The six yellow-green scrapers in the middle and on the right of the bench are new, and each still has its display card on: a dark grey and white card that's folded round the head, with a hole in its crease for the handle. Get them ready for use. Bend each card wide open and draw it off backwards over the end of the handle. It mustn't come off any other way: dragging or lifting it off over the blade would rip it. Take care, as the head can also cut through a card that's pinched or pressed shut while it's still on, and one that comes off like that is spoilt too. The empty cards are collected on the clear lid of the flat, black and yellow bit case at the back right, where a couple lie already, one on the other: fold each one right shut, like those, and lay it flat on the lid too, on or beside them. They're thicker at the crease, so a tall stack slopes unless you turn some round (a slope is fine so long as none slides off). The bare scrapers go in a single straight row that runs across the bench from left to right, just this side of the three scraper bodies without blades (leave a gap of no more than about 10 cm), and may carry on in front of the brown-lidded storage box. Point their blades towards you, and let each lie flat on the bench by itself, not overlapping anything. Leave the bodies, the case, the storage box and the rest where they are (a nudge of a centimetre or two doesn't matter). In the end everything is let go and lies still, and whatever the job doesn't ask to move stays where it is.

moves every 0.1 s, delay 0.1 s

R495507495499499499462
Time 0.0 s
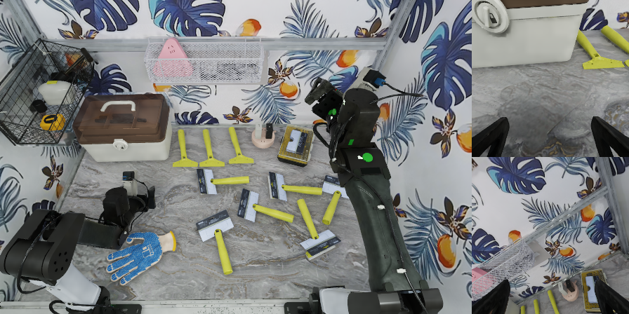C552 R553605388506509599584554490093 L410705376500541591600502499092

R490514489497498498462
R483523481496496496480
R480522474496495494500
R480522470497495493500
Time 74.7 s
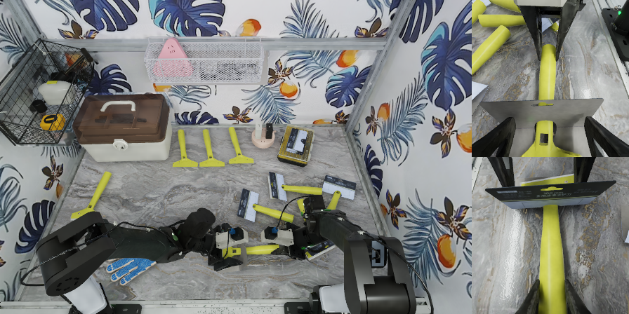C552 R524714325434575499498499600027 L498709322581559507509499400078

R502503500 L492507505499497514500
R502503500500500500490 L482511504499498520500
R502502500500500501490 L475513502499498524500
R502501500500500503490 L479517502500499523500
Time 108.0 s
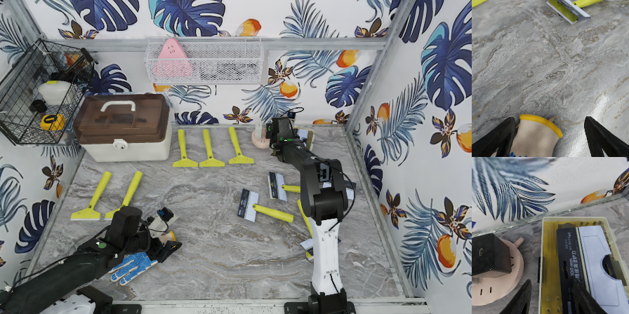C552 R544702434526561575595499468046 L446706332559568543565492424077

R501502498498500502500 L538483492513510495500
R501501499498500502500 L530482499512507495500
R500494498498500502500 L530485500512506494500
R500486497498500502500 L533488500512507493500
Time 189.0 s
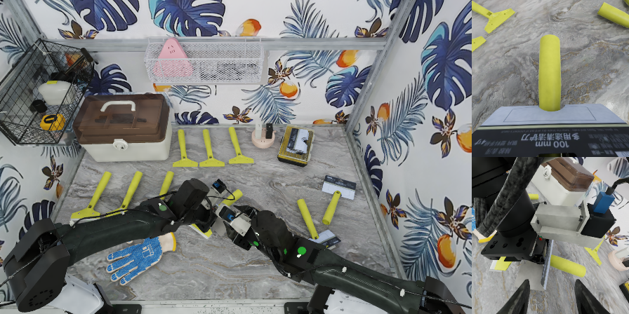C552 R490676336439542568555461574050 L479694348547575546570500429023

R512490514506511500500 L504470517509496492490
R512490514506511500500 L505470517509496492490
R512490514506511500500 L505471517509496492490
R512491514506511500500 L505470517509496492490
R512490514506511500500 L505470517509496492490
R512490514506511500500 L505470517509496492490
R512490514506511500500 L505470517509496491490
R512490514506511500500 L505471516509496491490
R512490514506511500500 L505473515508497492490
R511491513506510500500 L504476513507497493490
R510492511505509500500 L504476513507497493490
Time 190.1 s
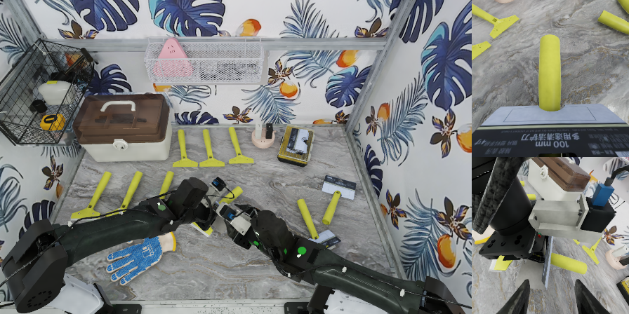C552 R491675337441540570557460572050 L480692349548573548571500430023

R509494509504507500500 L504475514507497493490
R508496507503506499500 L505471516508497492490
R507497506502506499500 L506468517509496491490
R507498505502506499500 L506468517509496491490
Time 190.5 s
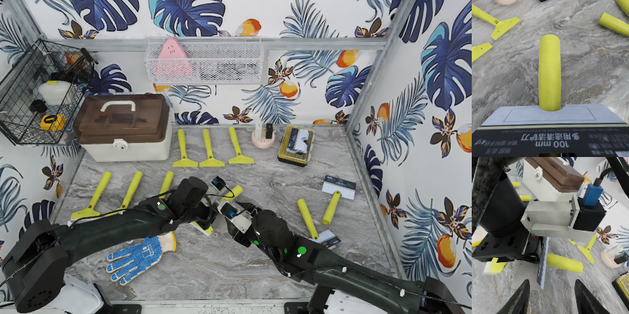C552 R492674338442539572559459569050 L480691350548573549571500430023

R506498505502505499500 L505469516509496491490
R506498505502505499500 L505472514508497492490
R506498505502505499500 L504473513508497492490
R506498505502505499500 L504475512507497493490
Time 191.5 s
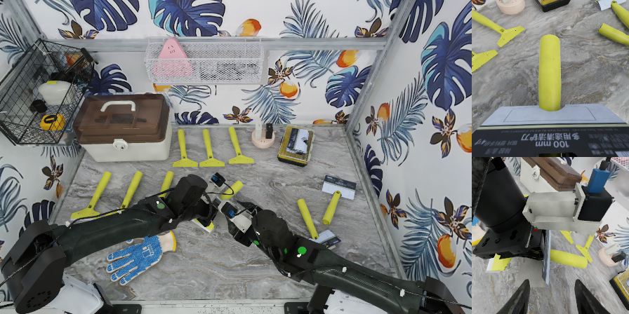C552 R493674339445538574561458567050 L480689351549570552572500431023

R503498503 L503478510506498494490
R502499501 L503478510506498494490
R501499501 L503478510506498494490
L503478510506498494490
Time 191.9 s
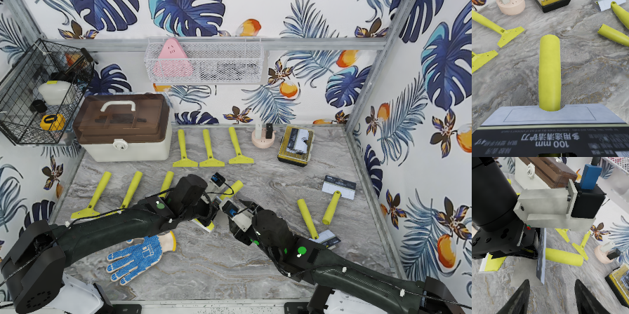C552 R494673340447538576562457565050 L481689352549570552572500431023

L503478510506498494490
L503480509506498494490
L503485507505498496490
L502493504502499498490
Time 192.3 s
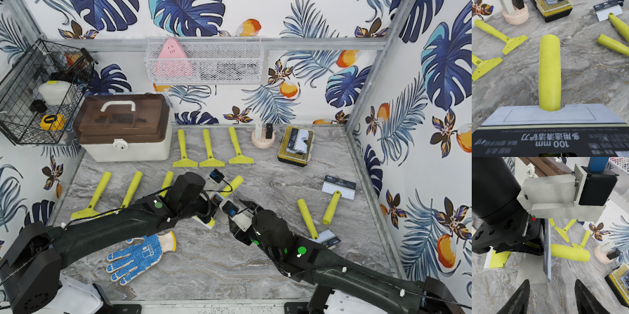C552 R494673340447538576562457565050 L481684353551566555573500432023

L501498502
hold
hold
hold
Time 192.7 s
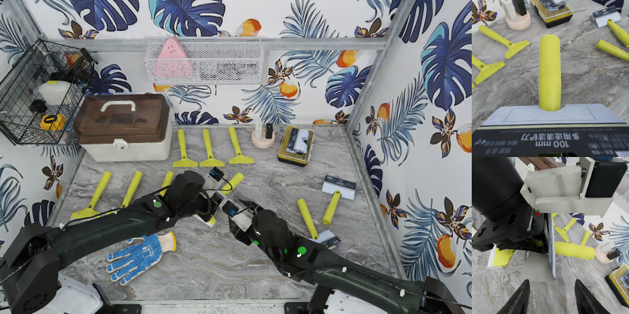C552 R494673340447538576562457565050 L481683354552564557574500432023

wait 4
R498500502
R497501505
R493504510
R490505513499499501500
R490503512
R489498510500497502500
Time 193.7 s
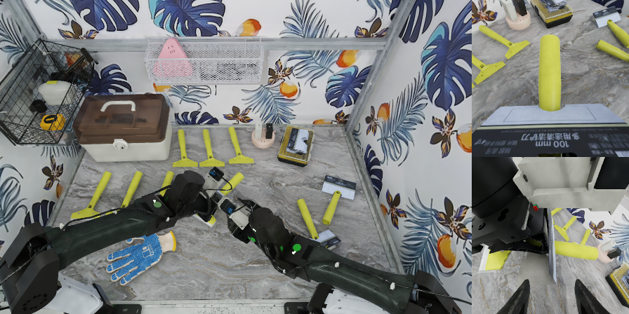C552 R493676343449539576562456565050 L481683354552564557574500432023

R489493509502497503500
R488493509502497503500
R488493509501497503500
R489492508501497503500
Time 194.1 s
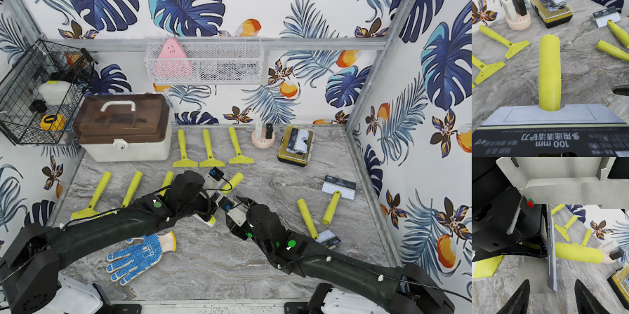C552 R491678345449540576562456565050 L481683354552564557574500432023

R490491508501497503500
R490492507501497503500
R491493505501497503500
R491493503501497502500
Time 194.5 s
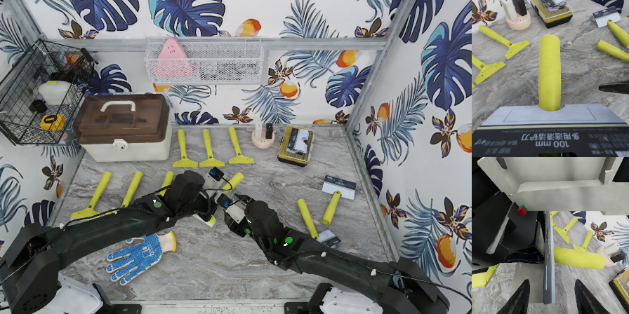C552 R490678348448539576562456565050 L481683354552564557574500432023

R493493502501498502500
R494493502
R494493501
R494493501
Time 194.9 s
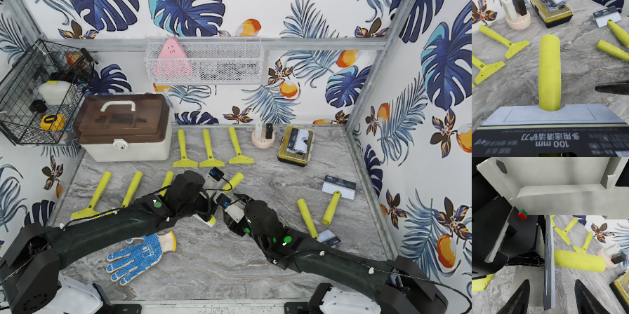C552 R490678348447539576562456565050 L481683354552564556574500432023

R494493501
R494494501
R494494501
R494494501
R494494501
R494494501
R494494501
R495495501
R497497500
R497497500
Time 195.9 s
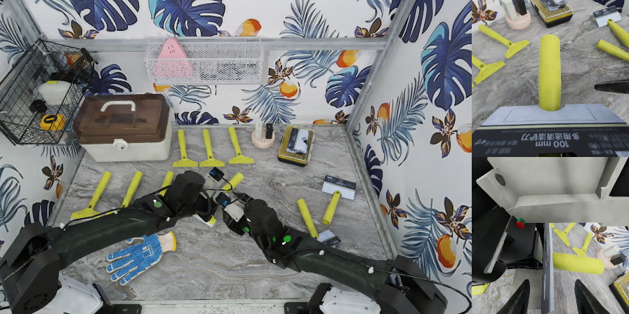C552 R489677348447538576562456565050 L481683354552564556574500432023

R497497500
R496497500
R496497500
R496497500
R497497500
R497497500
R497497500
R497497500
R497497500
R498497500
R498497501500499501460
R498497500500499501460
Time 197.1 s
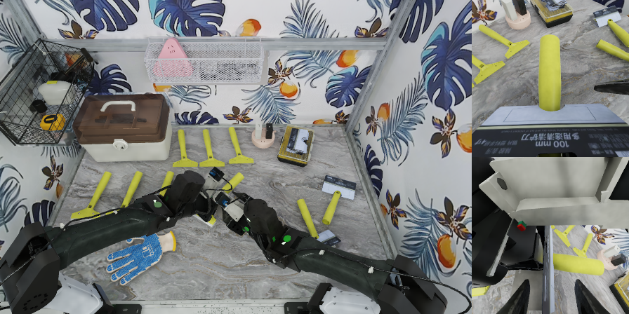C552 R489677348447538576562456565041 L481683354552564556574500432023

R497497500500499501469
R497496500500499500490
R498497500
R498498500
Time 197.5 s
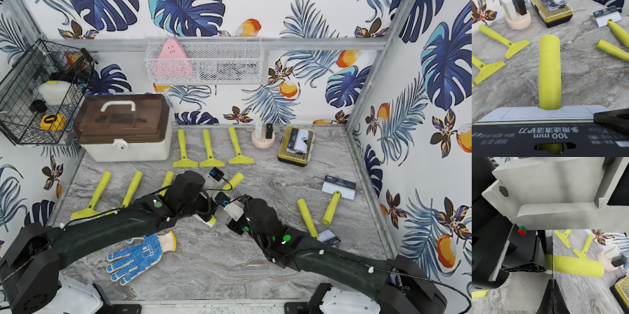C552 R488676348446537576562457566001 L481683354552564556574500432023

R500500500
R501500501
R506498506
R510495510
R516494516
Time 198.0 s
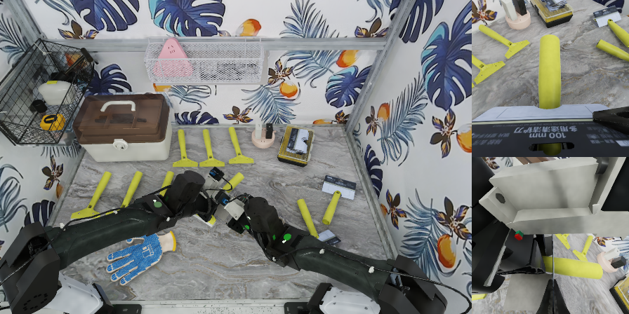C552 R489676350446537575562457566001 L481683354552564557574500432023

R518492518
R519491519
R519491519500497500500
R523491522 L499503499
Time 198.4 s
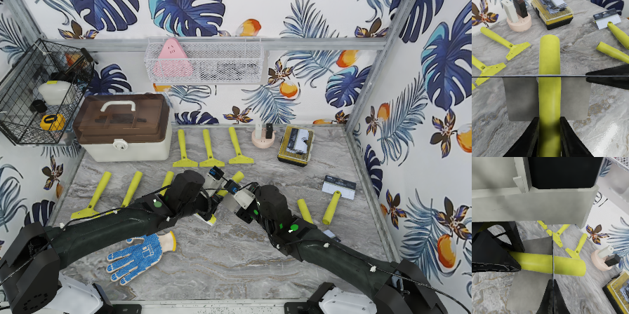C552 R495674356446537576562457566001 L482682355552563557574500433023

R524491523 L498504498
R522491524499497500500 L498504498
R522491525499497500500 L498504498
R514493517499497500500 L498504498
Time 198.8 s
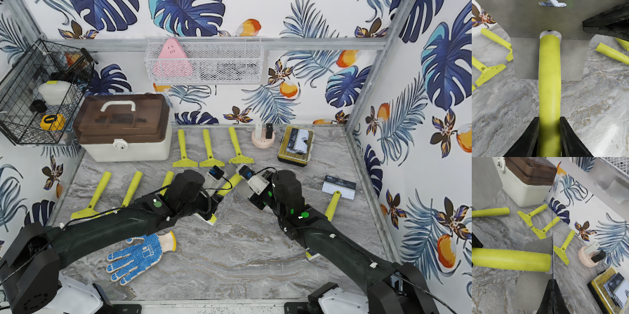C552 R506670368450536578565457562001 L482682355552563557574500433023

R514497517498502502500 L498504498
R516504519497507503500 L498503499
R515506518496507503500 L499503499
R522504524497513505500 L494508503500497501490
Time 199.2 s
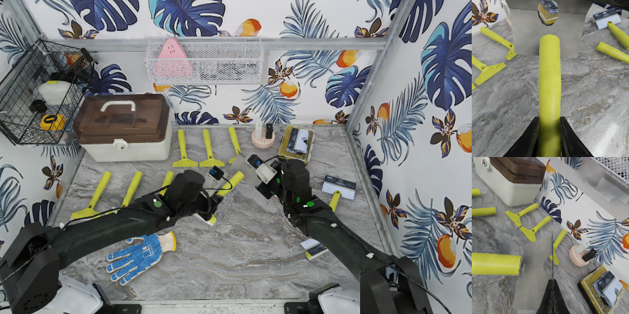C552 R511669374452537580568458560001 L482682355552564557574500433023

R525500528498517506500 L489513507499494501490
R521498525500516506500 L488514507499493501490
R524499527500518506500 L481523512499489501490
R525499527500519506500 L475529517499485501490
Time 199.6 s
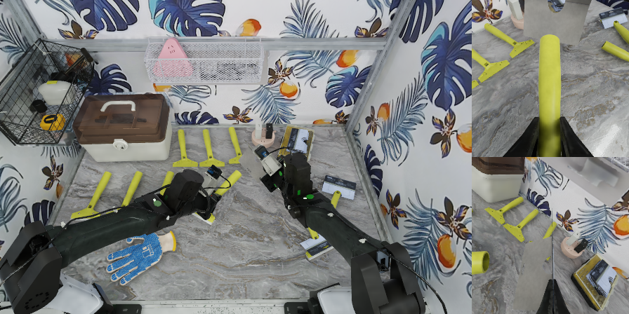C552 R517671382462537585577462551001 L479685356549564559577500436023

R526498528500519506500 L473530519499483501490
R528498529500520507500 L471531521499481501490
R529498529500520507500 L472528522500481500490
R528499528500520507500 L473526521501481499490
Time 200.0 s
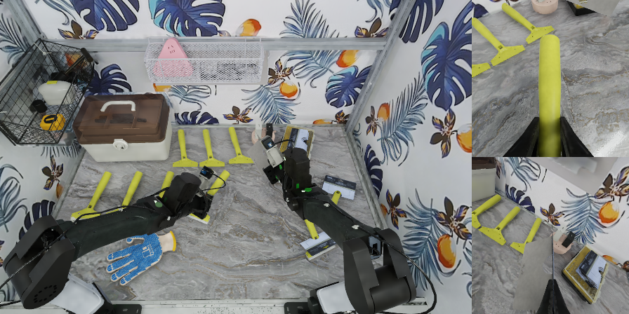C552 R523672390474537589585465539001 L472693361538567564586500448023

R529500528499521507500 L471528522501481500490
R529501528499521507500 L470529522501480500490
R529501526499520506500 L471527521501481500490
R532503528499522506500 L472530519501482500490
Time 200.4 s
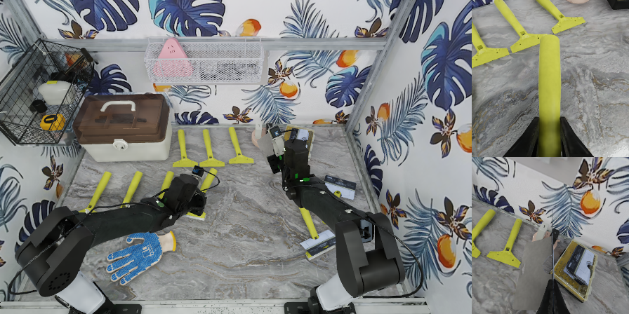C552 R531672400491536593593470521001 L463703369524568569594501467023

R534504530499524507500 L474531517501483500490
R529505524498520506500 L480526512501487500490
R531508523497521506500 L486524507501491500490
R533510524496523506500 L491523503502494500490
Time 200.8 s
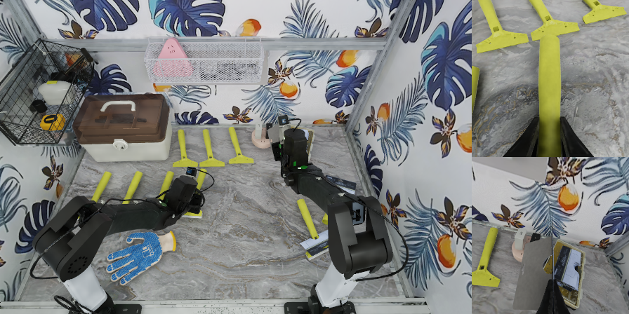C552 R537671409504535593597475505001 L457711373515569571598501478023

R529510520496520505500 L494519501502496500490
R531513521496521506500 L494518499501497500490
R534515521495523506500 L494514499
R529513518496520505500 L495510499
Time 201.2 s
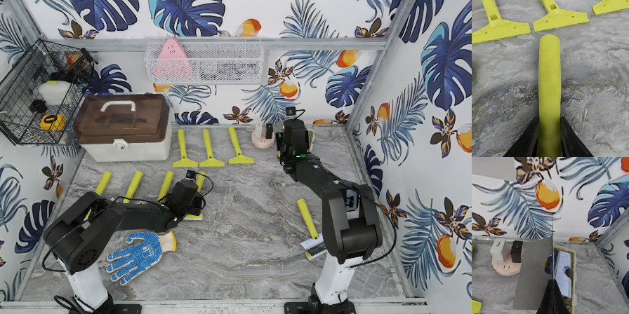C552 R544671418519536591597480488001 L457716374514569571598501481023

R525519513495517504500 L494509498
R522526507495515504500 L494507497
R517532504495512500500 L494506497
R514537500494509497500 L493507496
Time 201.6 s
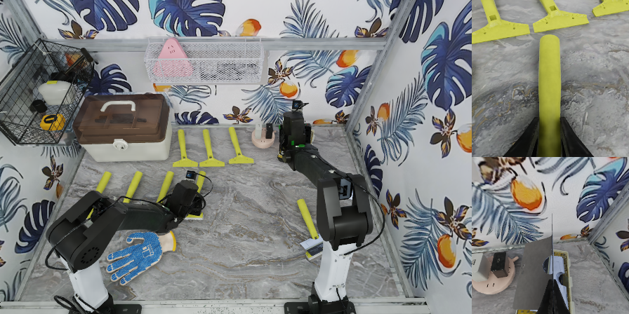C552 R550674425530538587595483475001 L457717374514568572598500481023

R512537496493506489500 L493507496
R512534494492505483500 L493507496
R511534493490504478500 L493507496
R510535493489503474500 L493507496
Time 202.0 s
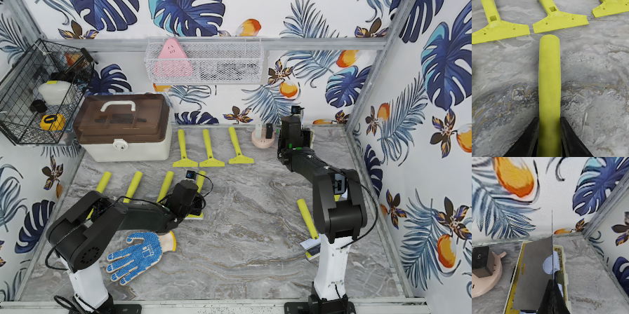C552 R554683425539539583591471471001 L457716374514567573598500481023

R506532494489502473500 L493507496
R503530494489502474500 L493507496
R503525494490502478500 L493507496
R503522493491503481500 L494507496
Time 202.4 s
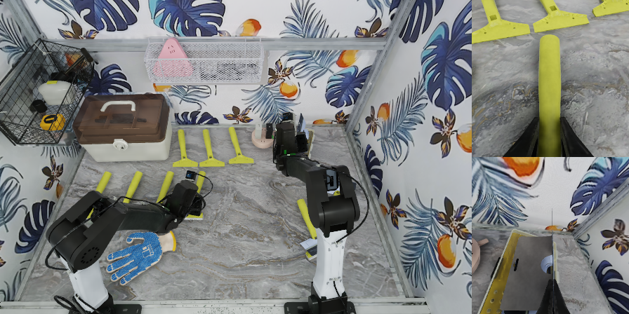C552 R554688426546535581583452473001 L457717374514567573598499481023

R503520492492503483500 L494506497
R503521492492503484500 L495506497
R502523492492502485500 L495506496498499503490
R502523492491502485500 L495506496498499503490
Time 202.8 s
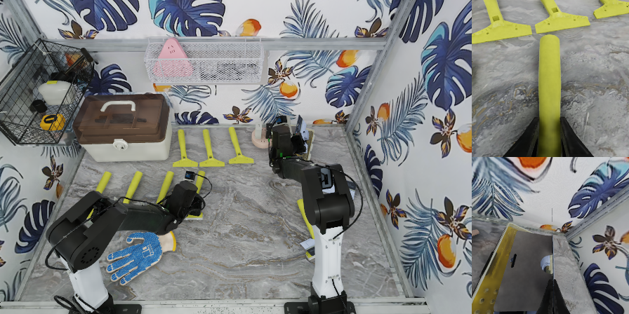C552 R554690426552531580575439475001 L457717374514566573598499482023

R502523492491502486500 L495507496498500503490
R502520492493502489500 L496507496
R502518492494502493500 L496507496498500502490
R502516492495502495500 L496507496
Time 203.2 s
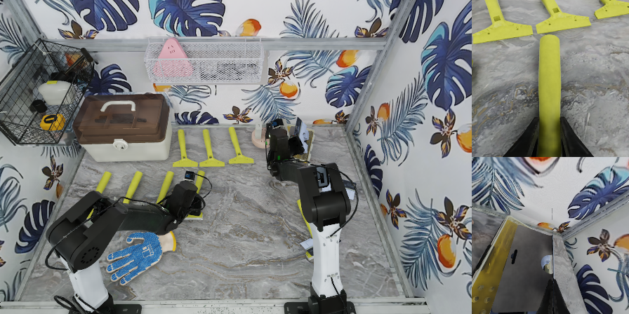C552 R554693426555527579567430477001 L457717374514566574598499482023

R502515492495502497500 L496507496498500502490
R501516493496502497500 L496507496498500503490
R501516493496502498500 L496507496498500503490
R501516493496502498500 L496507496498500503490
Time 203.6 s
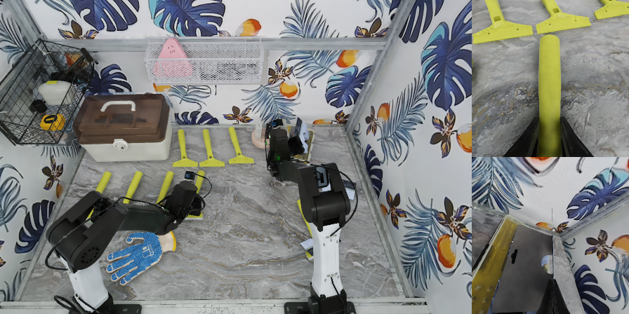C552 R555692426556527579567429477001 L457717374514566574598499483023

R501516492496502498500 L496507496498500503490
R500516493496502498500 L496507496498500503490
R500516493496502498500 L496507496498500502490
R500516493496502498500 L496506496498500502490
R500516493496502498500 L496506496498500502490
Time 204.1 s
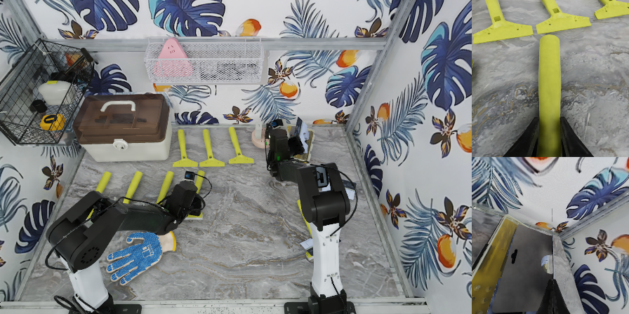C552 R555693426556527578566429477001 L457717374514566574598499483023

R500516493496501498500 L497506496498500502490
R500516493496501498500 L497506496498500502490
R500516493496501499500 L497506496498500502490
R500517493495501499500 L497507496498500502490
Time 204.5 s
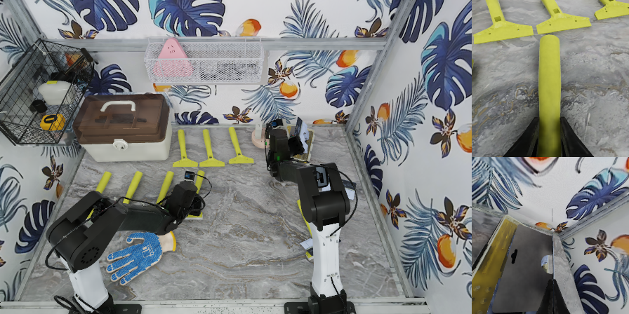C552 R555692426556526578566429477001 L456717374514566574598499483023

R500517493495501499500 L497506496498500502490
R500517493495501499500 L497506496498500502490
R500517493495501499500 L497506496498500502490
R500517493495501499500 L497506496498500502490
R500516493495501499500 L497506496497500502490
R500514494496501499500 L497506496497500502490
R501510495497501499500 L497506496497500502490
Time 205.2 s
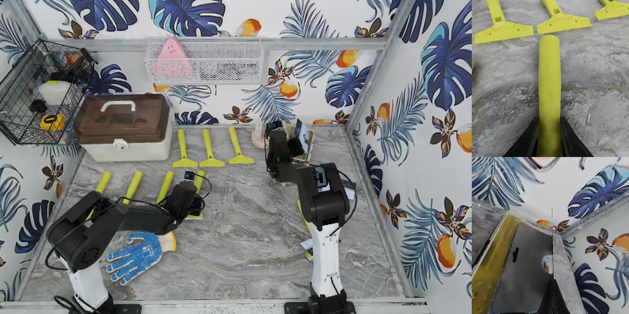C552 R555694425556528578566428478001 L456717374513566574599499483023

R501507497 L497506496498500502490
R501507497 L497506496498500502490
R501507497 L497506496498500502490
R501507497 L497506496497500502490
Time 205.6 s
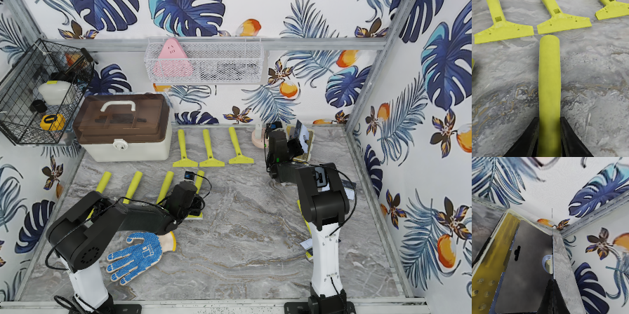C552 R555695425557528578565428478001 L456717374513566574599499483023

R501504497498501500540 L497506496497500502540
R502501497498501500540 L497506496498500502540
R503493497499501500532 L498505496498501502540
R504485498500501501507 L499503498498501501518
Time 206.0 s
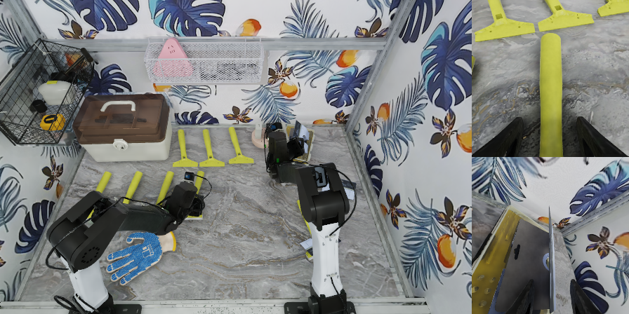C552 R555696424557529577565427479041 L456717374512566574599500483063

R501482502501501506500 L500499497498501501512
R498480507501501512500 L500495496
R494480513502502519500 L500482493
R491480518504502524500 L500470491
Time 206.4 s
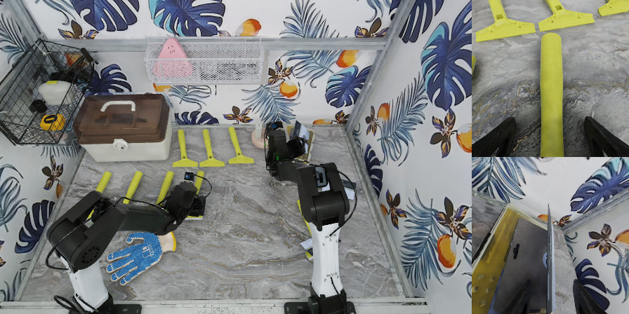C552 R555696425557533575568429479046 L455717374512567574599501483077

R489482519505502527500 L501457487
R489489518504502528500 L505445488501502498500
R491498512501502522500 L509449493503502496500
R493506509500502523500 L514457487504507495500
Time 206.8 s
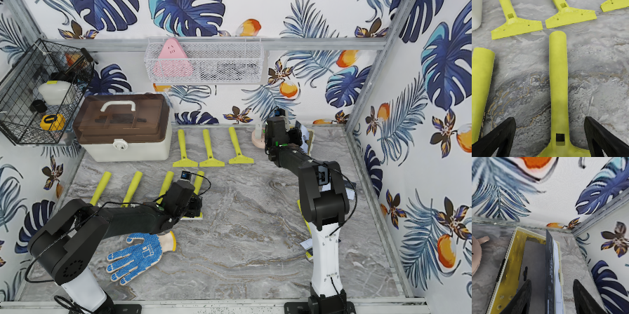C552 R550689430550541576581448474046 L453710369509570571599504483077

R493509506500502525500 L515467479504512495500
R493506507501503528500 L518476468504519495500
R492502508503503529500 L521482461504525494500
R491501508504503530500 L525484459504529493500
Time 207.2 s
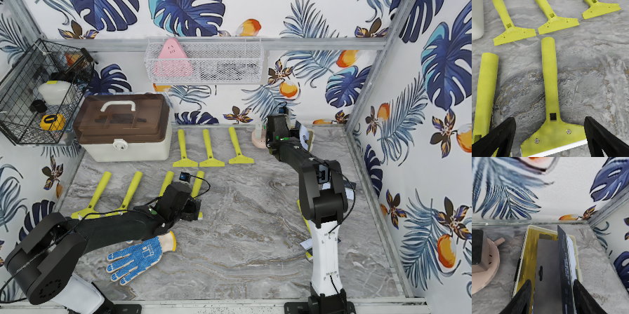C552 R548693432543552574590466473046 L454705362515570570597504475077

R490505507503503530500 L529481461505531491500
R491510506503502527500 L533476462507532490500
R492512505502502523500 L535474462508532489500
R494514504502501516500 L535476460508533489500
